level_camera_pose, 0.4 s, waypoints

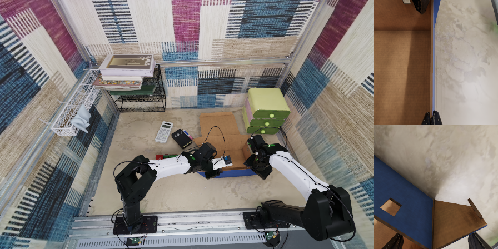R 331 796 329, 12 99 10, 68 -1 -73, 69. L 152 792 326, 71 70 3, 6 -2 -100, 2. Camera 883, -2 78 63, 100 3 0
R583699332512599510568499427069 L538698331571570503506498400002

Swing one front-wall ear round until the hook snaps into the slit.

R582699333512599511567500426069 L538698331571570503506498400000
